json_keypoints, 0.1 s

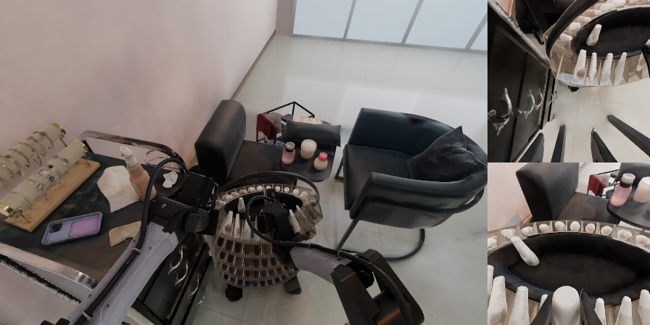R 409 -90 383, 85 10 -51, 11 -99 -2, 22. L 317 102 494, 49 -10 -87, -22 -98 -1, 42. Camera -58 2 1111, 70 -2 -71, -5 -100 -2
{"right": {"points": [306.3, -101.4, 444.4, 406.5, -68.5, 383.3, 410.9, -110.6, 382.6]}, "left": {"points": [258.1, 114.0, 597.6, 309.9, 71.6, 493.3, 323.5, 132.1, 493.9]}}

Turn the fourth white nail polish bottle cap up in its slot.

{"right": {"points": [278.6, -84.9, 460.9, 376.5, -39.4, 405.5, 390.1, -71.5, 414.8]}, "left": {"points": [258.0, 114.2, 597.4, 309.8, 71.6, 493.1, 323.5, 132.5, 493.7]}}
